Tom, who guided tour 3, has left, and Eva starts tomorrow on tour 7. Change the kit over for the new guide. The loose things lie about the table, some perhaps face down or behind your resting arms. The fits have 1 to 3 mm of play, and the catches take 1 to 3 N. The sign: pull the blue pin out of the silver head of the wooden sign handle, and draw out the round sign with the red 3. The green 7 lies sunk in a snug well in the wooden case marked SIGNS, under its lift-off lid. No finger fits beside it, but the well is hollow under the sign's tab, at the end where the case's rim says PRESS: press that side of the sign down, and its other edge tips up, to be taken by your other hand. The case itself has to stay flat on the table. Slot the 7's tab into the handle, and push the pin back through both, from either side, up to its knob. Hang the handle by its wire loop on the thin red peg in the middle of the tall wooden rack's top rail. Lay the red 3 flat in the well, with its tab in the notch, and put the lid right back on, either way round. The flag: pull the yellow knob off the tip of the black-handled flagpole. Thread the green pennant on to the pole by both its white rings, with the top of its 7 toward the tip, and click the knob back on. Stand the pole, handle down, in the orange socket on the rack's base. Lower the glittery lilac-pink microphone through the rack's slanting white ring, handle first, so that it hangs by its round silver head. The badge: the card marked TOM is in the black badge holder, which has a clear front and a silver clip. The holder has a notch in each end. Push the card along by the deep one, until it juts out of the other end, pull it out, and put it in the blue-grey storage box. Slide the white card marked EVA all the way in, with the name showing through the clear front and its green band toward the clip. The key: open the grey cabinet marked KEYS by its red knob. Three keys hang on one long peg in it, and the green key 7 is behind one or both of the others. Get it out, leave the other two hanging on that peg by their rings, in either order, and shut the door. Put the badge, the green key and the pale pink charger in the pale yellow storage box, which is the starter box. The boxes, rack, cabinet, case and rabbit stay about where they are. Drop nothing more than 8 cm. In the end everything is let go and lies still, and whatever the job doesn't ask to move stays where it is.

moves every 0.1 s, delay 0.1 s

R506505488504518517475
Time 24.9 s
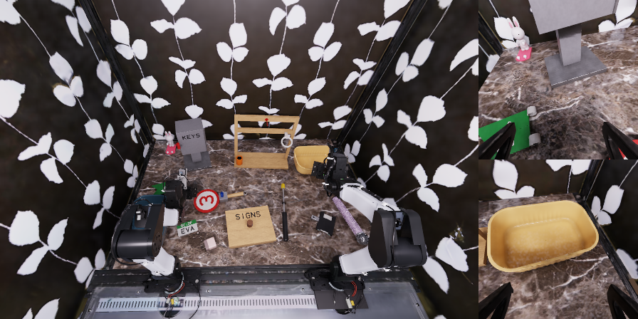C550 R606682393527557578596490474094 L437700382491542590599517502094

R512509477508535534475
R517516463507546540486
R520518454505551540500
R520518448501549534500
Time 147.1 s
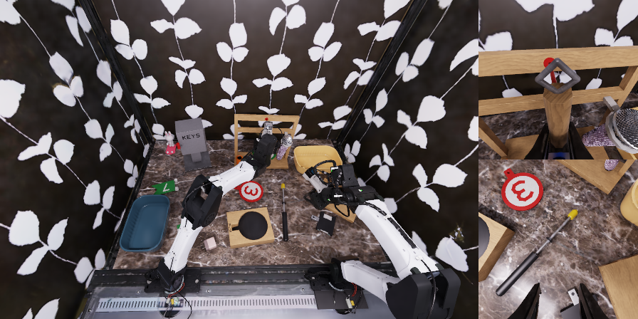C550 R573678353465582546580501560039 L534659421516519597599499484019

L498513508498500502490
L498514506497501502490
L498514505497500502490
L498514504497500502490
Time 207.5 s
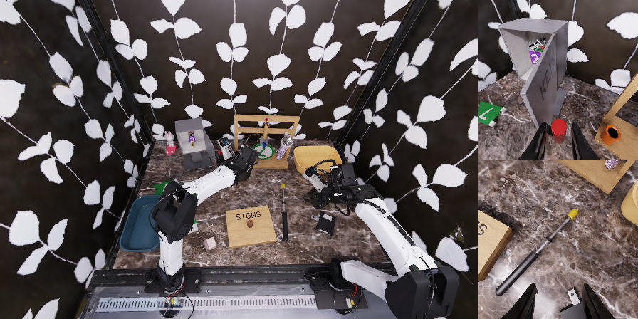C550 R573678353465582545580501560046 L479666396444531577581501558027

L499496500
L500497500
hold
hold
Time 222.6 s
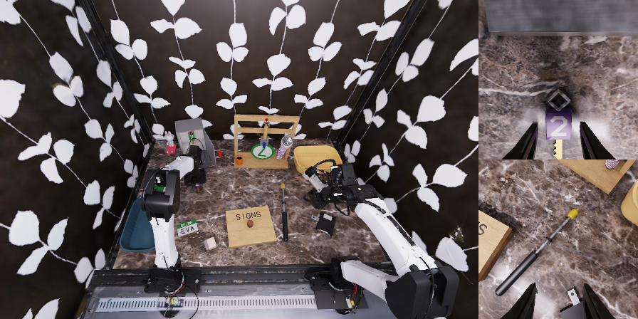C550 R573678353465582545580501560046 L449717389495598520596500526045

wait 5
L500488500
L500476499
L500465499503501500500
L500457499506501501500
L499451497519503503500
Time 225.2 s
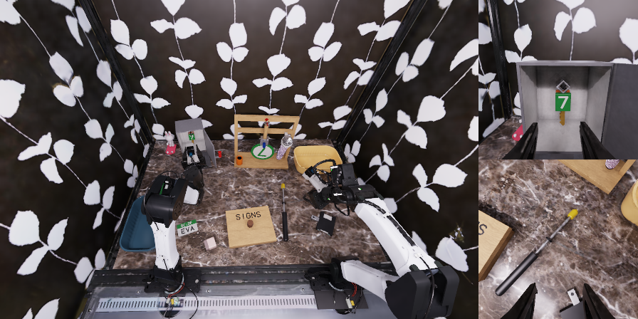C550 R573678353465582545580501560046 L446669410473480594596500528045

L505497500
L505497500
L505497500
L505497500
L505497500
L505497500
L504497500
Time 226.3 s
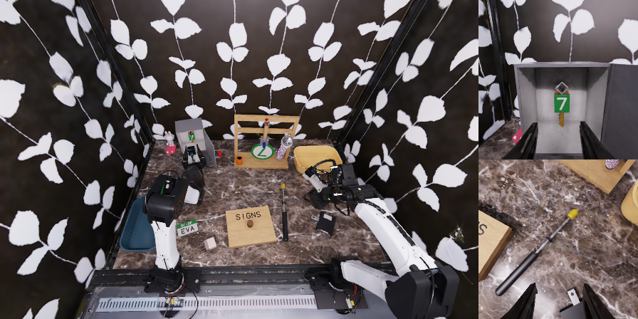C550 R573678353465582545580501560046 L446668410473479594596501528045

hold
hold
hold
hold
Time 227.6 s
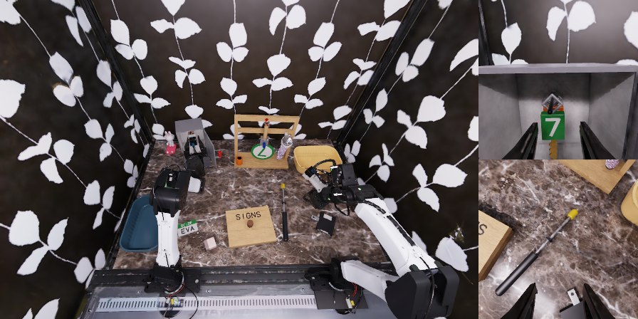C550 R573678353465582545580501560046 L445668426475477594597501526045

L493507507497500499500
L494509503496499499500
L494509502497499499500
L494509502497499499500
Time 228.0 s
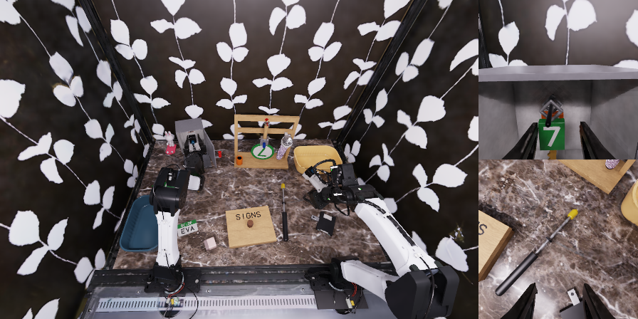C550 R573678353465582545580501560046 L445668427476477594597501525045

L494508502497499499500
L494507502497499499500
L494506501
L496504501
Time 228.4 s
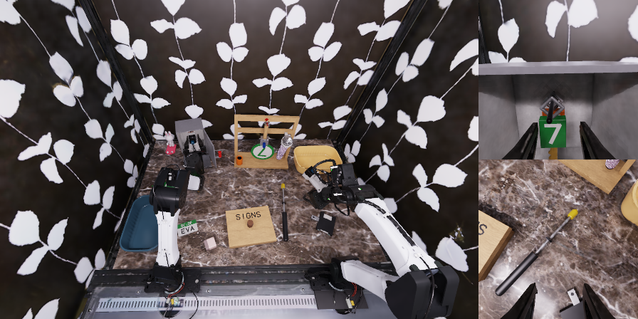C550 R573678353465582545580501560046 L444669428475479595597501526045

L498502500
hold
hold
hold
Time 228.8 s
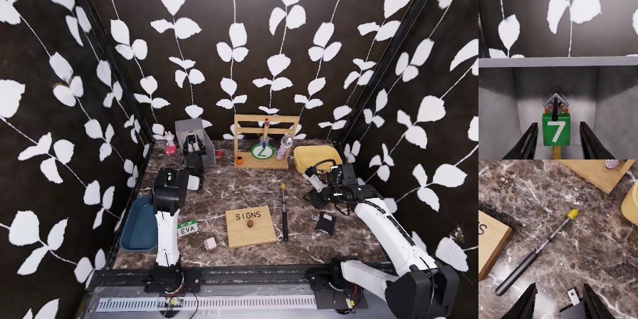C550 R573678353465582545580501560046 L443670428475480595597501526045

L500499500501500500472
L500499500501500500472
L500499500500500500485
L502500500500500500491
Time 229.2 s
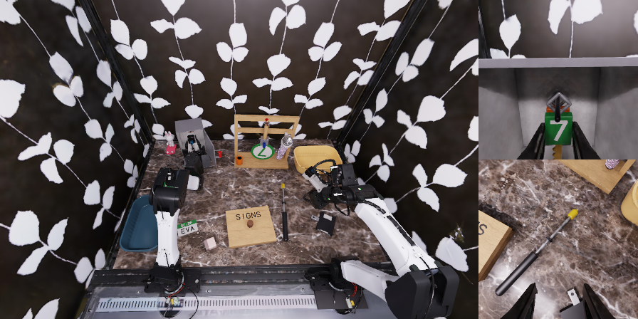C550 R573678353465582545580501560046 L443670428474480595596501527028

L502500500500500500491
L501500500500500500491
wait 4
L501497496
L502494493
L504494482
L505493471
L509491461
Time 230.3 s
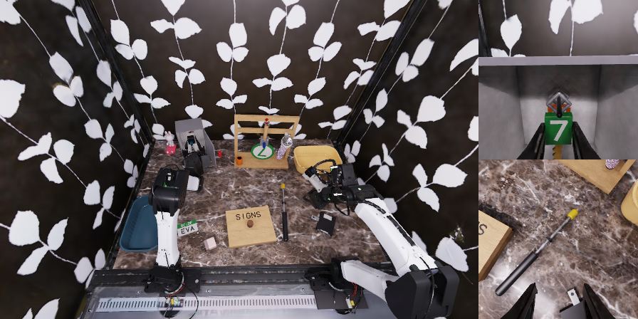C550 R573678353465582545580501560046 L443670425474480595596501526028

L510491458
L511492451499499499490
L511491445497499499490
L508490440492497498490
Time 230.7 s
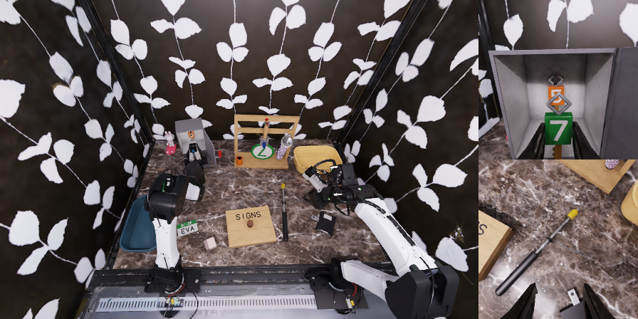C550 R573678353465582545580501560046 L448673411476487596597503525028

L505491439486495497490
L501525432467493500490
L497562425449492504490
L493571415445492503490
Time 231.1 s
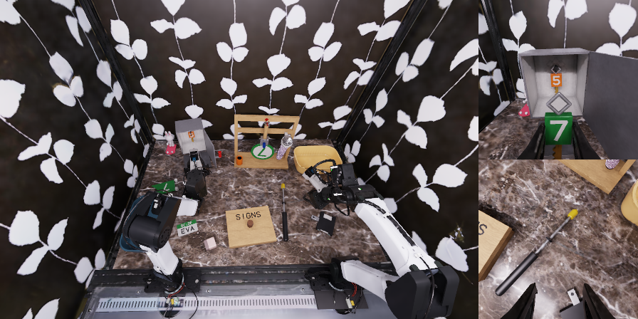C550 R573678353465582545580501560046 L453670391475506597597505525028

L490567406446492501490
L488543395452492496490
L488519387457492492490
L496494399465492487490
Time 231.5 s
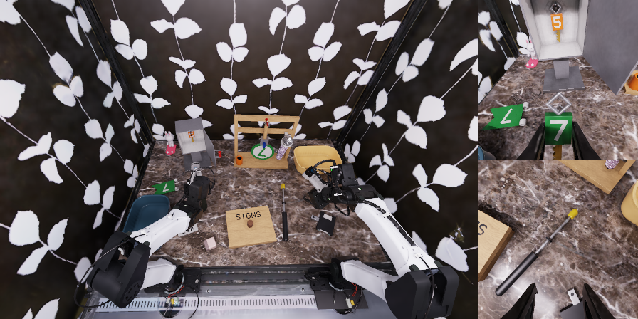C550 R573678353465582545580501560046 L455681367475545586597510523028

L505473411472492483490
L524475438474492481490
L538488462474492482490
L554519488469495485490
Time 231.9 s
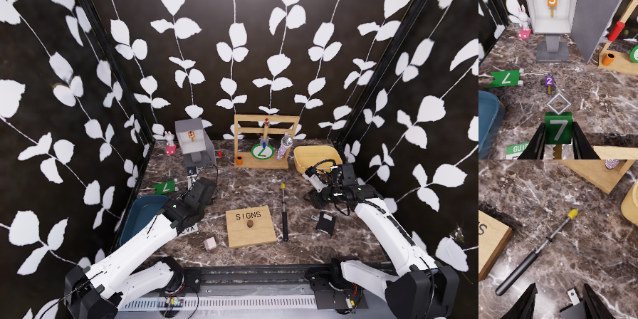C550 R573678353465582545580501560046 L467665351488564576597491523028

L567539502465499487490
L567545511468499489490
L564540517472499490490
L555537521476497494490
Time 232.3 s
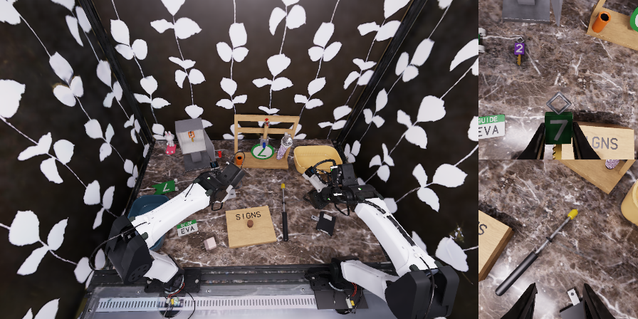C550 R573678353465582545580501560046 L490680358495587549596491527028

L547540523477496499490
L539542524477495503490
L535542524477494505490
L536541532482494503490
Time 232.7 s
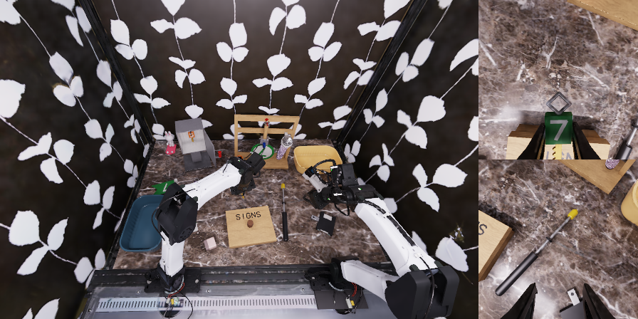C550 R573678353465582545580501560046 L509694370495595529595495531028

L536540539487495501490
L525542531494496500490
L513545522498497500490
L497538502497498503490
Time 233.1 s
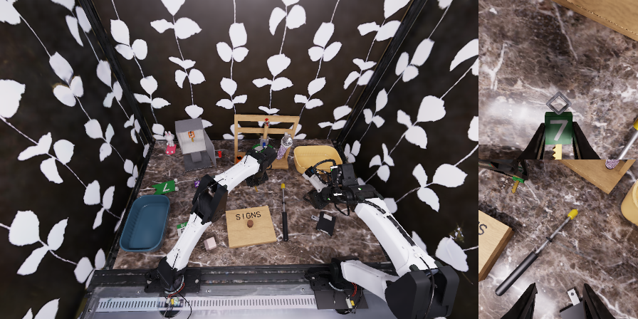C550 R573678353465582545580501560046 L521710383496597522594496535028

L492529498498498503490
L491519496498499503490
L491511496498499503490
L492504498498499503490
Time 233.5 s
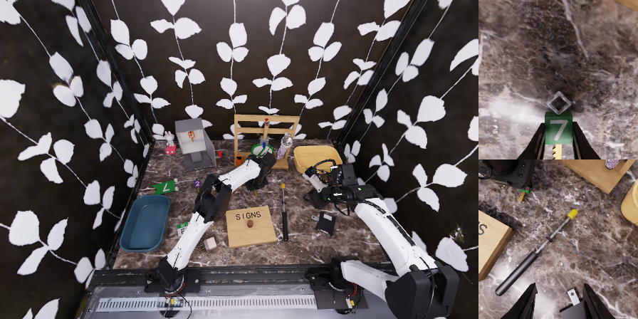C550 R573678353465582545580501560046 L521716383496598521594497535028

L492503498498499503490
L491503497498499503490
L492503497498499503490
L492503497498499503490
L493503497498499503490
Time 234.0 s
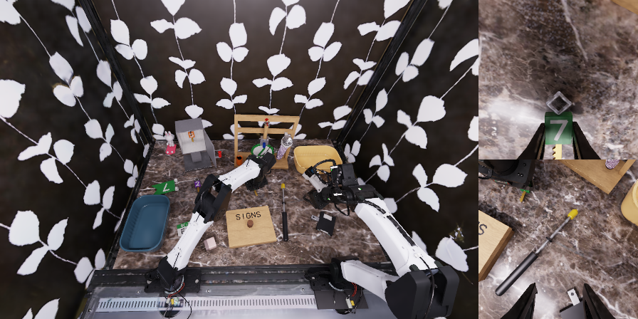C550 R573678353465582545580501560046 L520716384496598521594497535028

L494503497
L496502498
L498501499
hold
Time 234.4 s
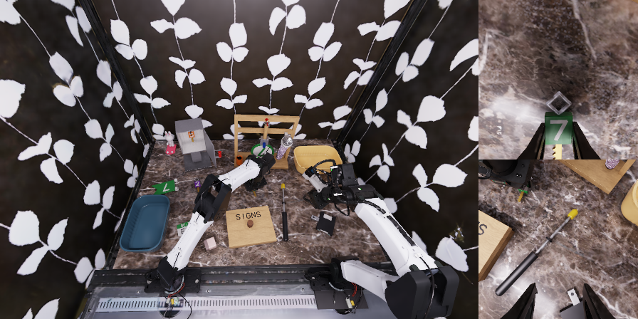C550 R573678353465582545580501560046 L519717383494598519593499536028

hold
hold
L500500501501500500519
L500500500500500500519
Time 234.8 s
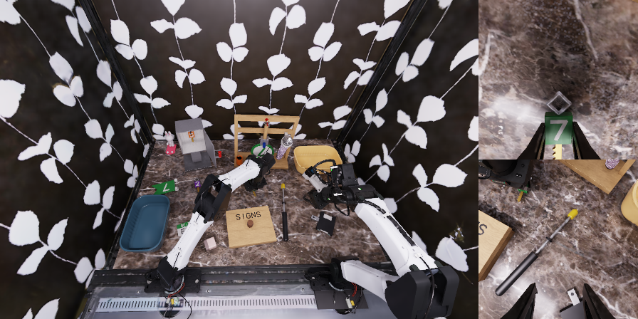C550 R573678353465582545580501560046 L519716383493598520593499536032

L500501500500500500513
hold
hold
hold
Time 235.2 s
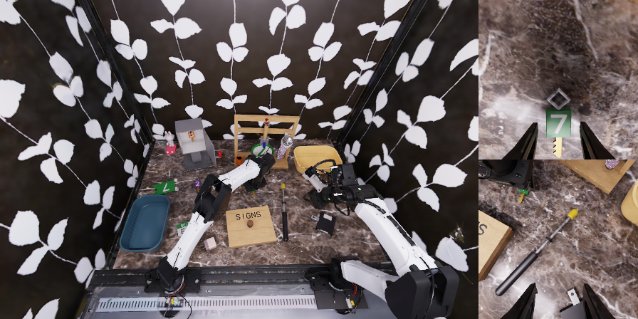C550 R573678353465582545580501560046 L519717383493598520593499536045

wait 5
L500488500
L500476499
L498466498
L498457498
L483459482
L469461467
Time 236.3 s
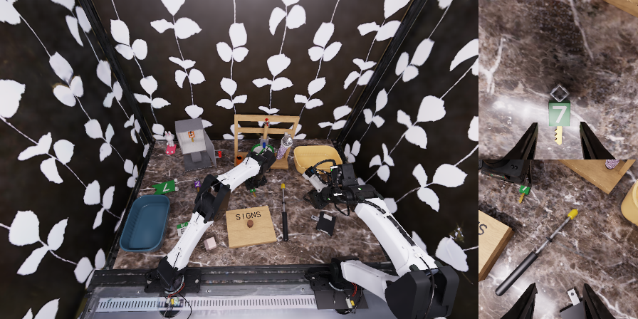C550 R573678353465582545580501560046 L518711382492598519593501536045

L454461453501501499500
L454456455505502495500
L456457459507502493500
L457463459507502493500
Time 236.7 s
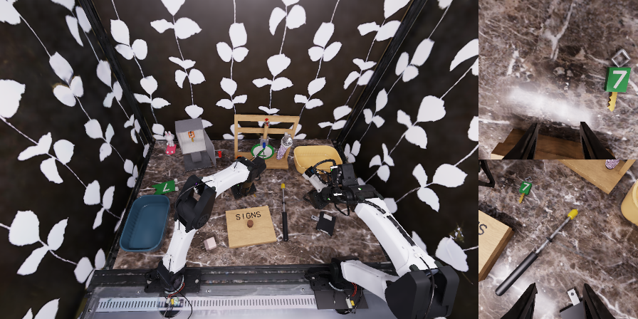C550 R573678353465582545580501560046 L500704362488598514593506536045

L455470461506503494500
L451474462504504495500
L447477470503508496500
L444480476503512497500
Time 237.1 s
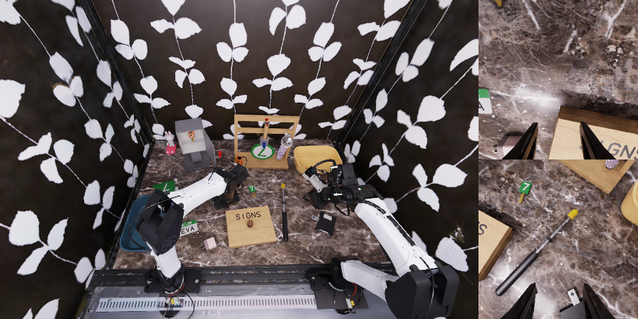C550 R573678353465582545580501560046 L482697348490598516593504536045

L442487490502517498500
L440493501501521499500
L450499522502517498500
L461504537503513497500
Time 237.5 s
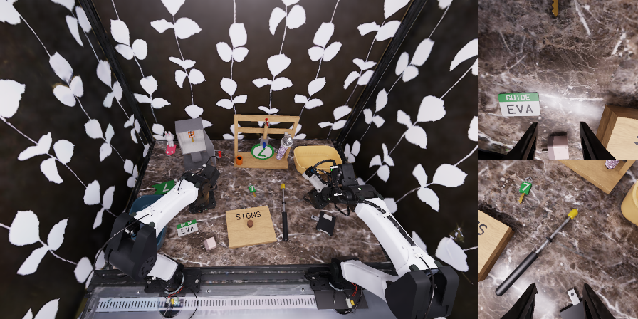C550 R573678353465582545580501560046 L459696345490598515596505529045

L478507555505509496500
L488510568506506495500
L497508581508505495500
L501507587509504495500
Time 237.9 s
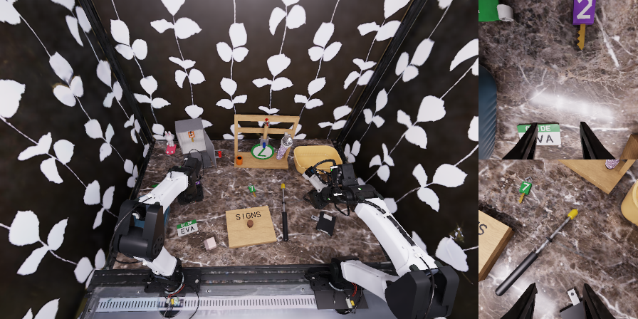C550 R573678353465582545580501560046 L449703361491599513596505527045

L502507587508503496500
L501508585507503496500
L502501558506502496500
L503495532506501496500
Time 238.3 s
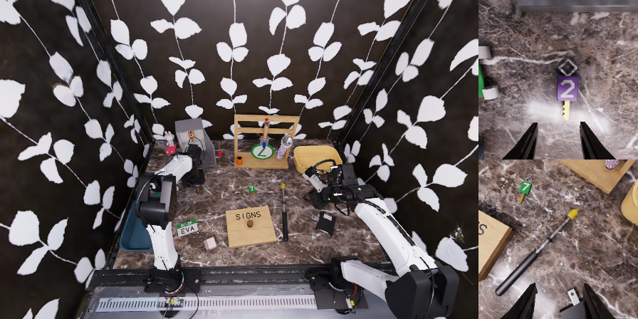C550 R573678353465582545580501560046 L447710386492598517596503528045

L505489511505501497500
L506487508504502497500
L506487507504502497500
L506487506504502497500
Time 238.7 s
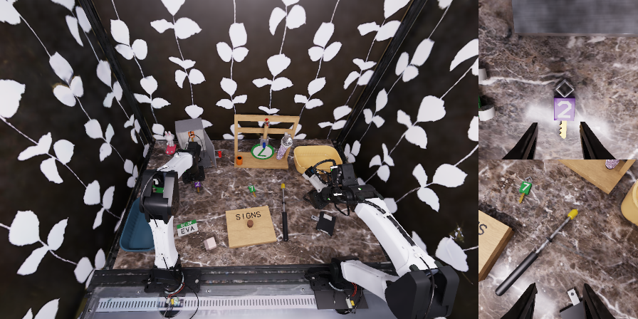C550 R573678353465582545580501560046 L447711387492598517596503528045

L505488506504502497500
L504488506503501498500
L503489505503501499500
L501490504
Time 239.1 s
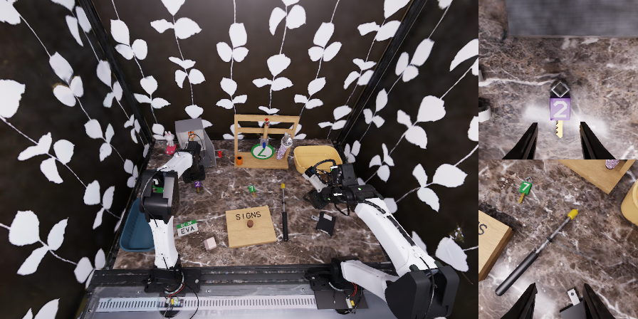C550 R573678353465582545580501560046 L448709389495598519596500527045

L500495500
L500498499
hold
L500501498
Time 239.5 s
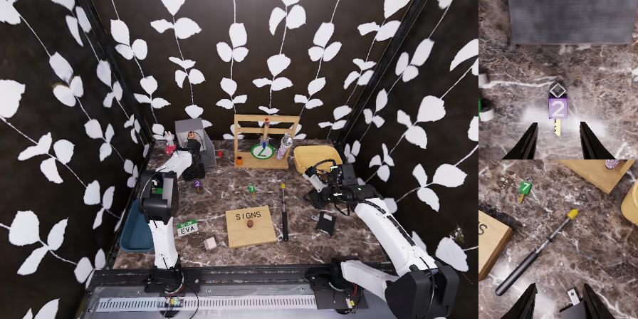C550 R573678353465582545580501560046 L449707389495598520596499527045

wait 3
L500512499
L500523499
L500529500
L500531501500501500500
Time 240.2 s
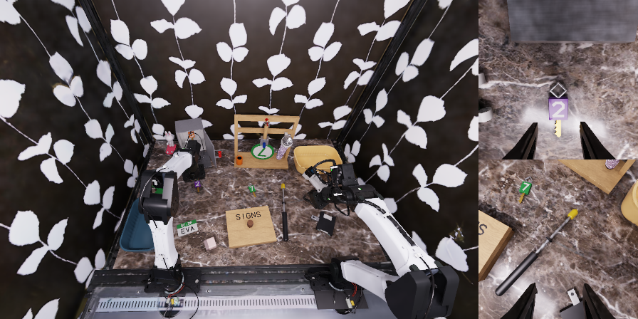C550 R573678353465582545580501560046 L449710388495598520596499527045

L500528503
L500527502
L500524500
L500522498
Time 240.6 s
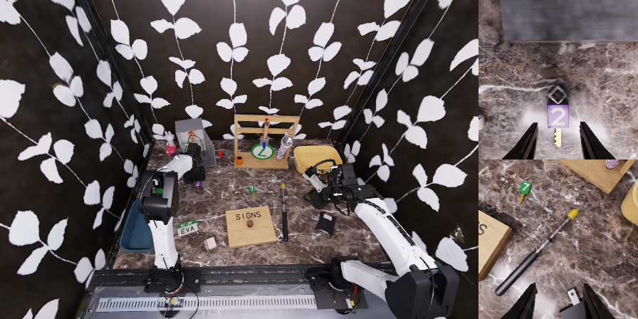C550 R573678353465582545580501560046 L449712389495597523597499526045

L500521497497500500500
L500520496496500500500
L500520496496500500500
L500520496496500500500
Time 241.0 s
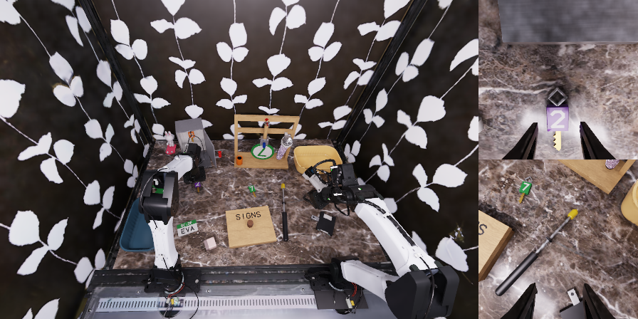C550 R573678353465582545580501560046 L449713390495597523597499526045

L500517496496500500500
L500511497
L500503500
hold
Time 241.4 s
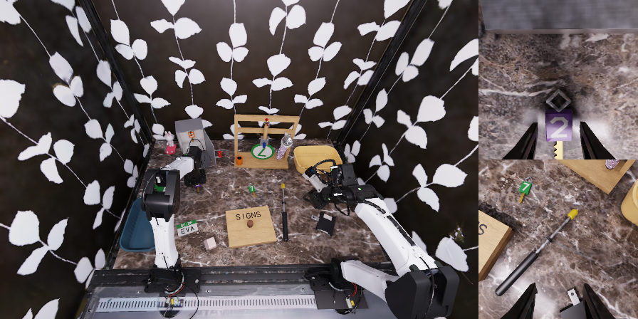C550 R573678353465582545580501560046 L449718388495598520597499526045

hold
hold
L500499500500500500470
L500499500500500500470
L500499500500500500484
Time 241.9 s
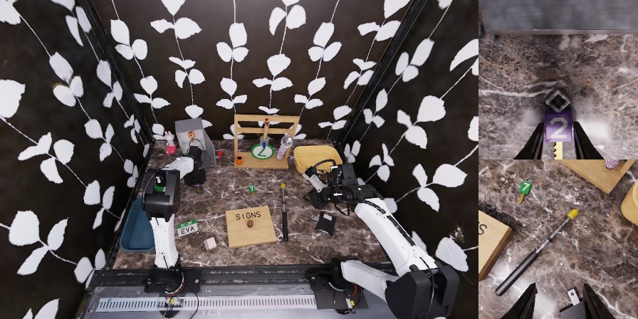C550 R573678353465582545580501560046 L449718389495598520597499526028

L500499500500500500489
L500499500500500500489
L500499500500500500489
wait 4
L500487500
L500475499
L500463500504500501490
L500454500508501501490
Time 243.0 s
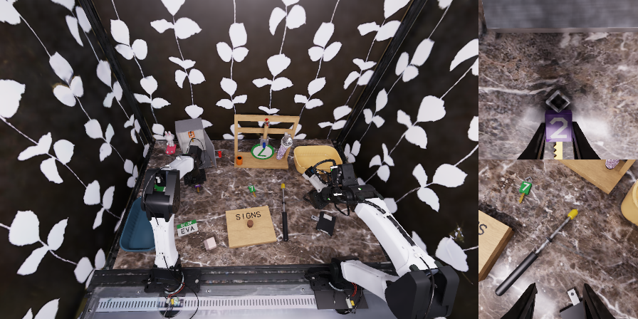C550 R573678353465582545580501560046 L449716388495598518597500526028

L500444500523504504490
L500439501537506507490
L500427506554506511490
L501412523568505512490
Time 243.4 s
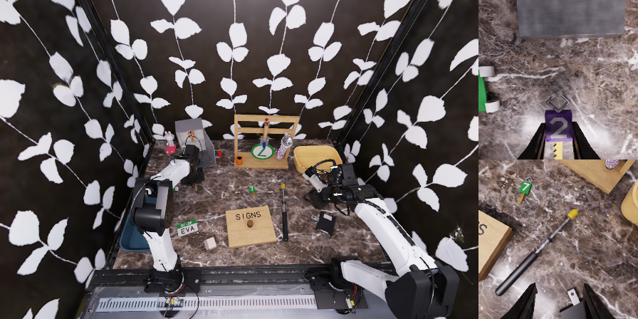C550 R573678353465582545580501560046 L449703382493591540598499521028

L498393532578500513490
L494378532583496513490
L492377521580492512490
L491380506577490512490
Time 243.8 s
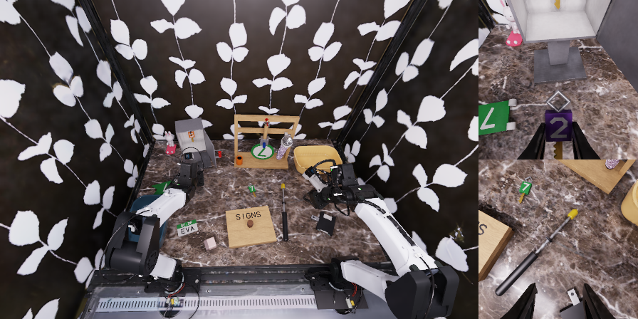C550 R573678353465582545580501560046 L449683387486549586599501516028

L491388497574488509490
L491394490573487507490
L496427506560489507490
L502464520546490507490
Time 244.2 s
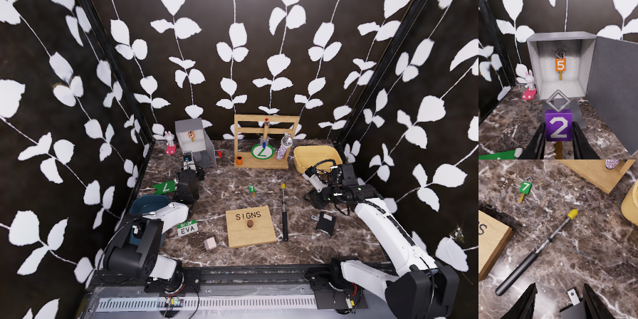C550 R573678353465582545580501560046 L449666390478503598598503522028

L503487530533492505490
L504493535524495503490
L498476531521497499490
L494467526518498497490
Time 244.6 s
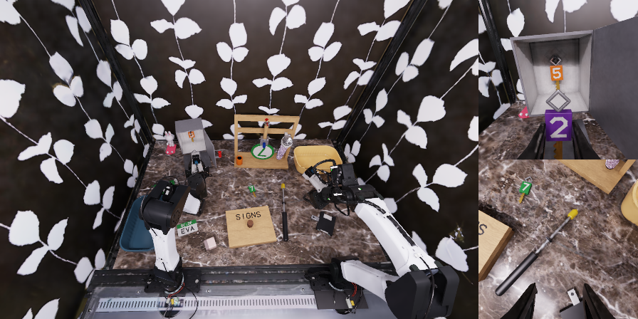C550 R573678353465582545580501560046 L451675403475488596596507526028

L491475523513498498490
L490488524507499499490
L492491524506500499490
L493489524506501499490
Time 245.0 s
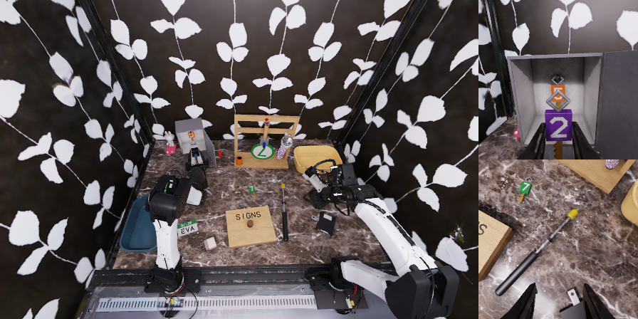C550 R573678353465582545580501560046 L448671411471480594595503530028

L496489516506501499490
L499491508504502499490
L501495502503502499490
L501495501503502499490
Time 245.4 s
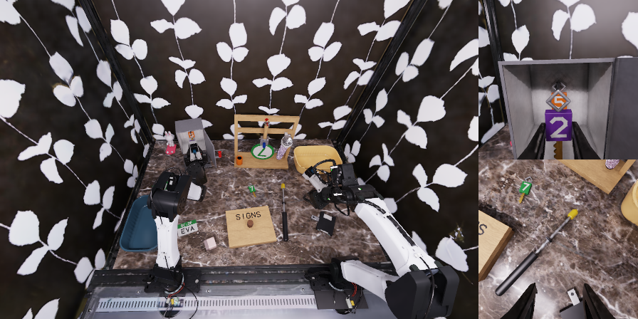C550 R573678353465582545580501560046 L447669415472478593595503530028

L500494501503501499490
L500494500503501499490
L500494500503501499490
L499494500503501499490
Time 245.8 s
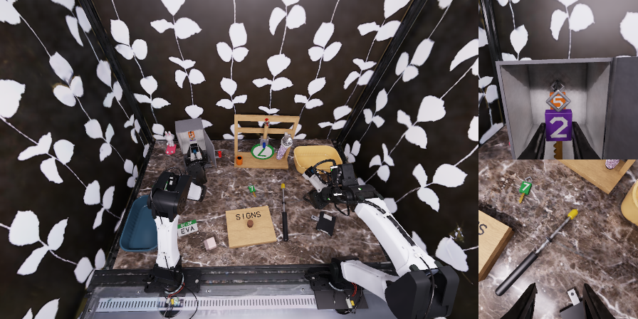C550 R573678353465582545580501560046 L447669415472478594596503529028

L499495500503500499490
L499496500
L500497499
hold
